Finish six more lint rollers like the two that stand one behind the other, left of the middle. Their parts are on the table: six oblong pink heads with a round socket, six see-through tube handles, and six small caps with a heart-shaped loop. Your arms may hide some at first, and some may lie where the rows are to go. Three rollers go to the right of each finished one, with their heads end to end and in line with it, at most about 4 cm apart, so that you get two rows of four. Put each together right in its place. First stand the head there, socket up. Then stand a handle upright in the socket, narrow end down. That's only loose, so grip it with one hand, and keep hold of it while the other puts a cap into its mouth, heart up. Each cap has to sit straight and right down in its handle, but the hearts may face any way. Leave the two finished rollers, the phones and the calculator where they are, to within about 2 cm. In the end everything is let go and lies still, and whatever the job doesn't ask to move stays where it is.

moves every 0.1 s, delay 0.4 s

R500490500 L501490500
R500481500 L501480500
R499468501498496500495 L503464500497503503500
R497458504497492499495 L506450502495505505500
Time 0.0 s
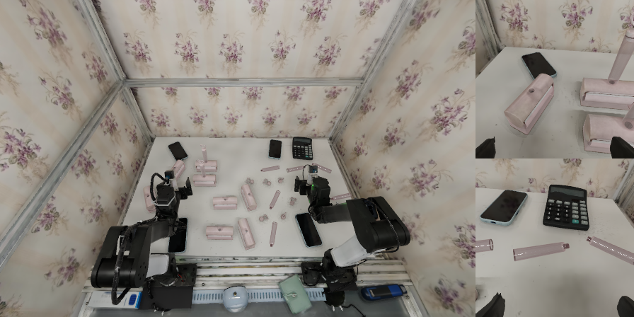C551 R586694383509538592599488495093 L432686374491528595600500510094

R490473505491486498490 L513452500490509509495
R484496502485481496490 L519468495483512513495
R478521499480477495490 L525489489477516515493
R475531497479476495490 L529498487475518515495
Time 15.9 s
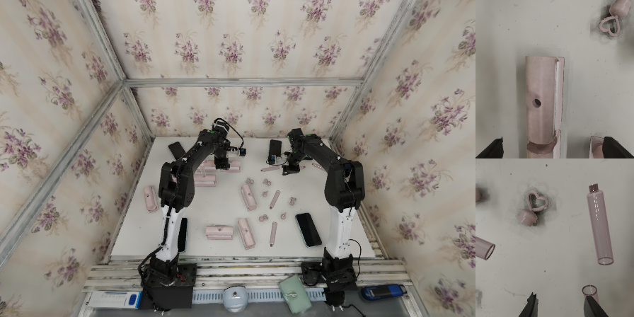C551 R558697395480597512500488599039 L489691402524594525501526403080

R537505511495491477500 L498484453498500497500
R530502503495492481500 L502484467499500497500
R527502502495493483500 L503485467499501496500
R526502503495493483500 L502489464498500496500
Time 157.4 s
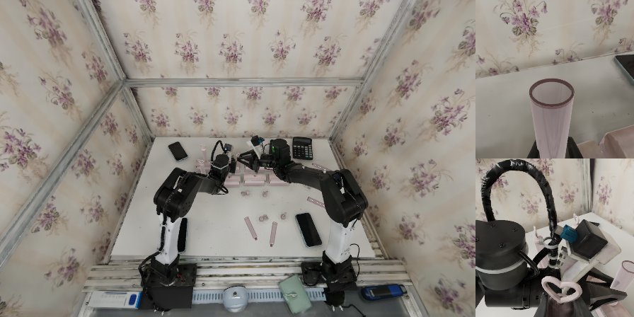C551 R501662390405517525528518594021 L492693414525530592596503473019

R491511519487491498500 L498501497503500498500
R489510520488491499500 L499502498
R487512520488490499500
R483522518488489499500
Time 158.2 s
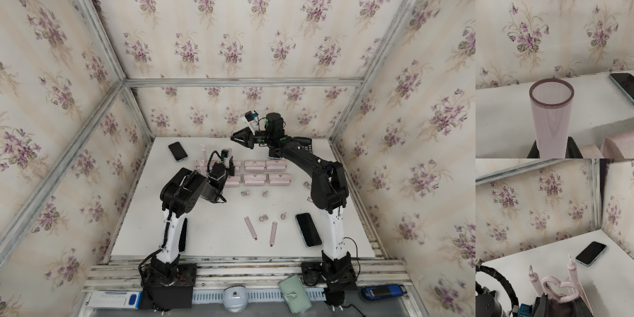C551 R494647405402514512515521597021 L491693413526513596596499474019

R498535499491494499500
R502529498493494500500
R502526498494495501500
R504530500495496500500
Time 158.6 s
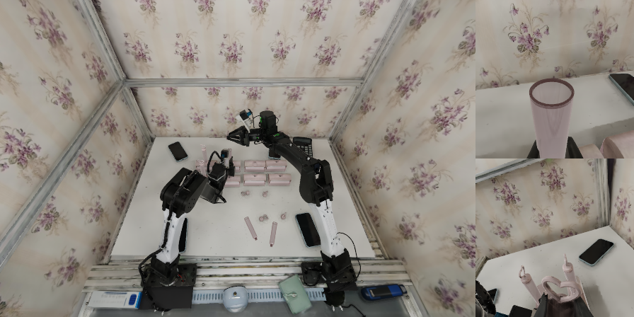C551 R489654411401515504508527596021 L491693412526513596596499474019

R505532501495497500500
R506534501494497499500
R505533501494497499500
R504532500494497499500
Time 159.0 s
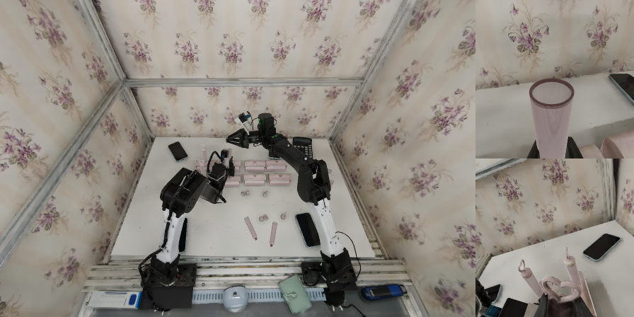C551 R489657411401515501505530595021 L491693412526513596596499474019

R504532500495497499500
R504533500495497499500
R504532500495497499500
R504531499495497499500
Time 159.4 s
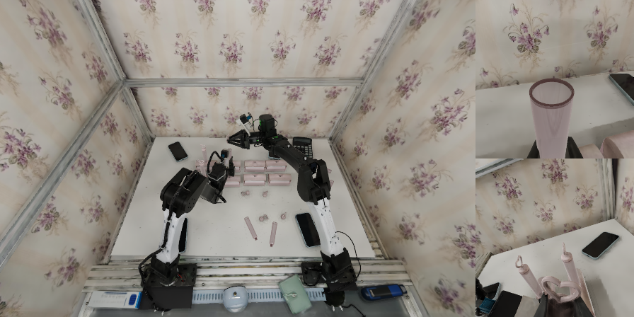C551 R490660412401515501505530595021 L491693412526513596596499474019

R503529498495497499500
R502527498495497499500
R502526498495497499500
R502526498495497500500
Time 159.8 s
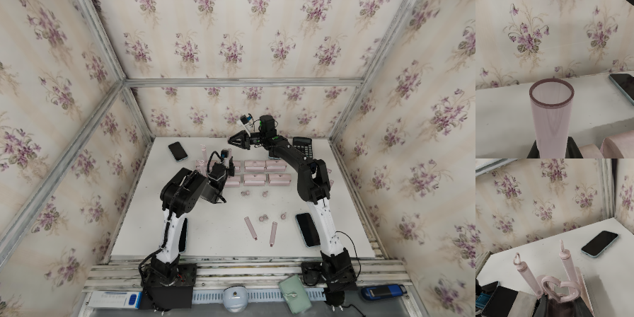C551 R491661412401515500505530595021 L491693412526513596596499474019

R502524498495498499500
R502517499496499499500
R500505499
R500496499
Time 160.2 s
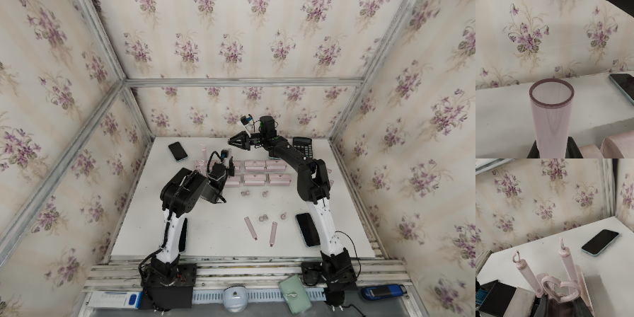C551 R491663412401515499504531595021 L491693412526513596596499474019

R500495499
R500495499
R500495499
R500495500
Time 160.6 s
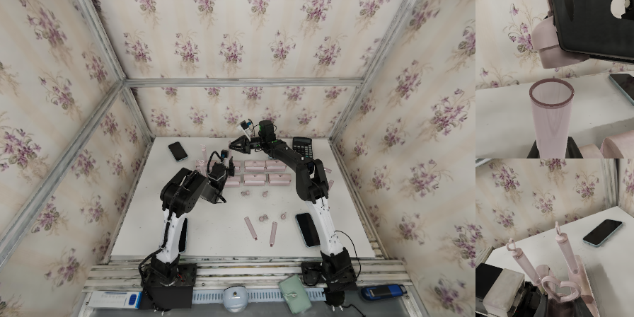C551 R491670412401516498503535594021 L491693412526513596596499474019

R500495500
R500496500
R500496499
R500495500
R501499500
R501503501
R501506500
R501508500
R501510500
R501509501
R501509501
R501509501
R501509502
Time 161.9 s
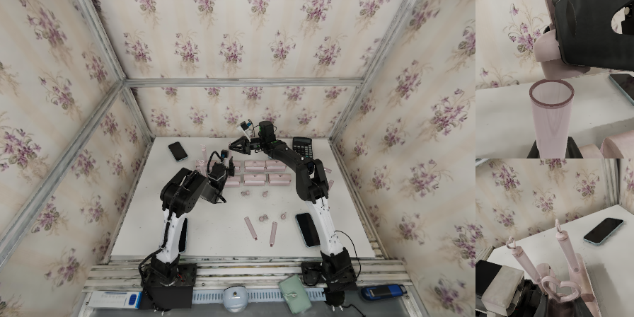C551 R491671412401516497503536593021 L491693412526513596596499474019

R500507502
R500507502
R501507502
R500508502501500501500
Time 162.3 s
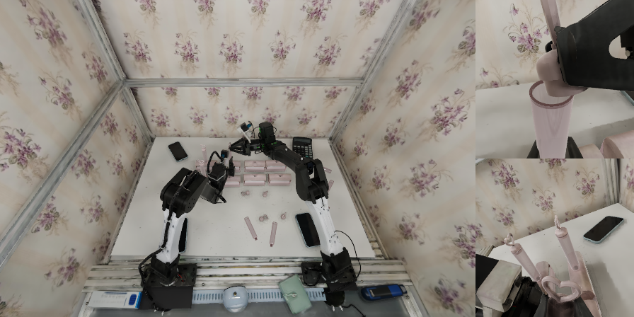C551 R491672411401516497503536593021 L491693412526513596596499474019

R500508502
R500509502502500501500
R500509503
R500509503501500501500
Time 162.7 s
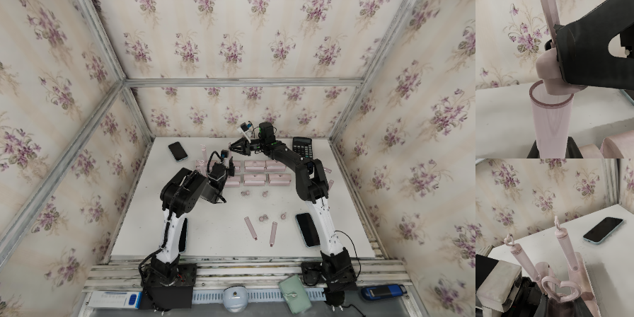C551 R491672411401515497503535594021 L491693412526513596596499474019

R499509504
R499508504501500501500
R498507504501500501500
R498506505502500501500
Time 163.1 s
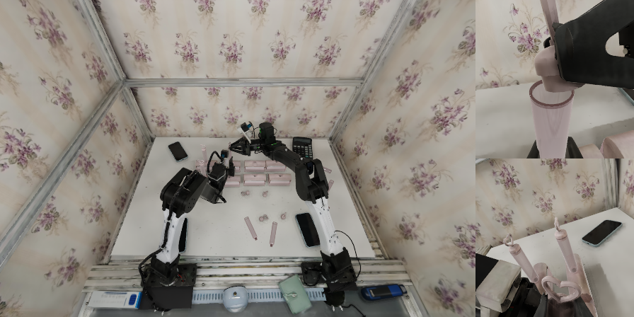C551 R491672412401514498503532595021 L491693412526513596596499474019

R498506505
R498506505
R499505505501501500500
R499506504504501501500
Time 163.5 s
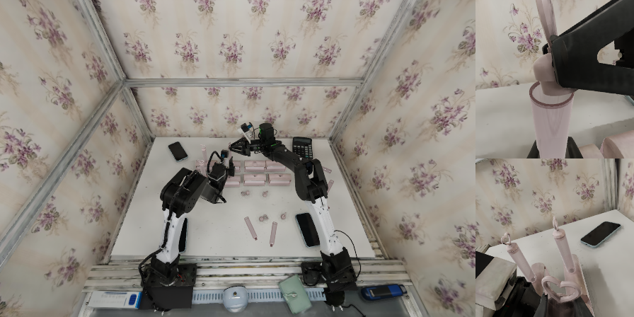C551 R491673412401513498502530595021 L491693412526513596596499474019

R499506504507501503500
R500507503511501504500
R500508501513501505500
R500507501515501506500
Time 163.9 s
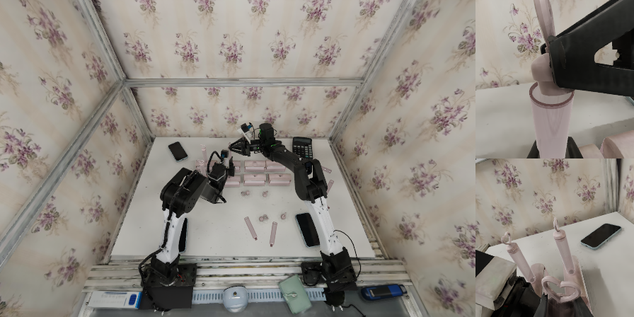C551 R491673412401512497501528596021 L491693412526513596596499474019

R501507501515502506500
R501507501514502506500
R500506501514502506500
R500506502510501504500
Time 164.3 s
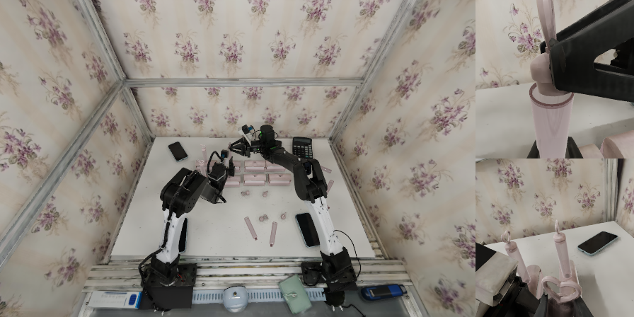C551 R491673412400508498500518598021 L491693412526513596596499474019

R500506503505502502500
R500506503
R500506503
R499506503
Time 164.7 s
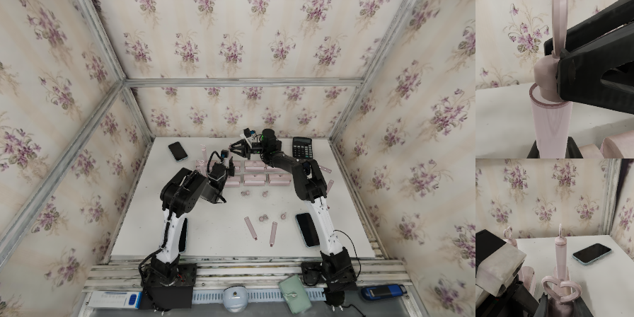C551 R492673411400502499499503600021 L491693412526513596596499474019

R499506504
R499506504
R500506503
R500506503
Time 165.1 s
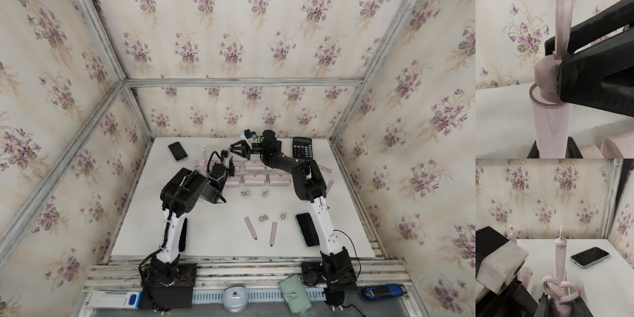C551 R492673411400500499499499600021 L491693412526513596596499474019

R500506503
R500506503
R500506502
R500505502
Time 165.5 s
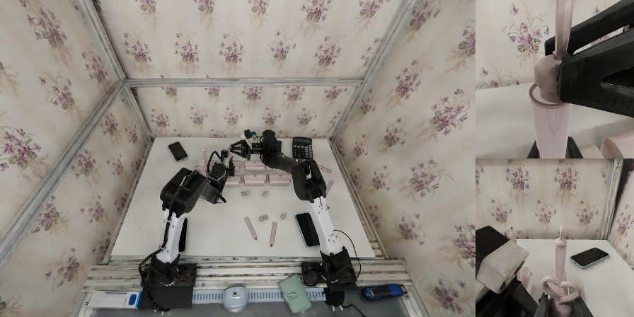C551 R492673411400500499499499600021 L491693412526513596596499474019

R500505502
R500505501
R500505501
R500505501
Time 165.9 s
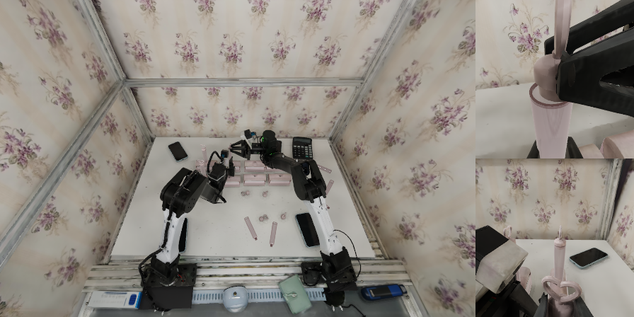C551 R492673411400500499499498600021 L491693412526513596596499474019

R500505501
R500505501
R500505501
R500505501
R500505500
R500504501
R500504500
R500504501
R500504500
R500500500500500500500
R500496500
R500490499501500501500
R500485499502500501500
R501480498503500502500
R501475498504500502500
R501471497505500502500
R501467496506500503500
R502465496506500503500
R502463496507500503500
R502464496507500503500
R502464496507500503500
R503463497504500502500
R504462497501500500500
R506460498495499498500
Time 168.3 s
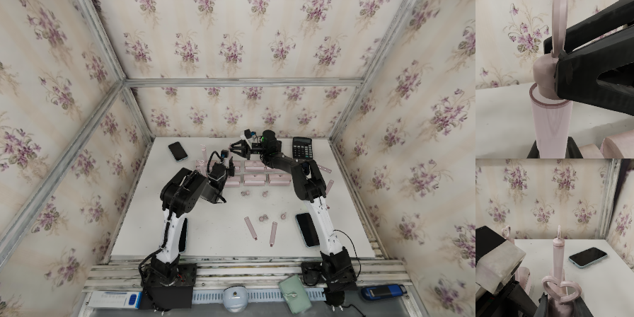C551 R492673412400500500500499600021 L491693412526513596596499474019

R507458498491499496500
R509457498488499495500
R510456497486499494500
R511455497487499495500
R510454496489499496500
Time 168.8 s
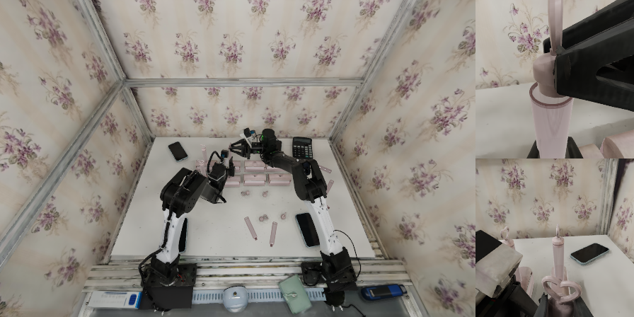C551 R492673412400503500500506600021 L491693412526513596596499473019

R504459492493498497500
R498463489497497499500
R495462488503496502500
R494465489506495504500
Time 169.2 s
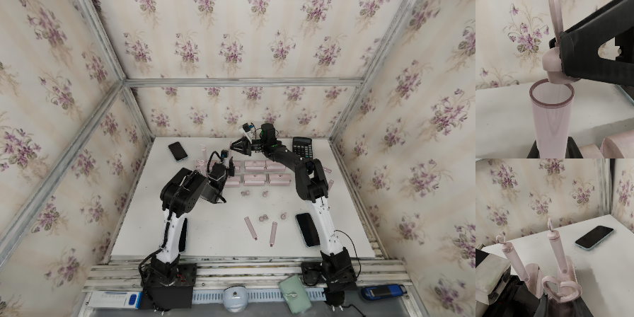C551 R493673414401513501504528596021 L491693412526513596596499473019

R494467489508495505500
R492467490511495506500
R491466490512495506500
R490468490512495507500
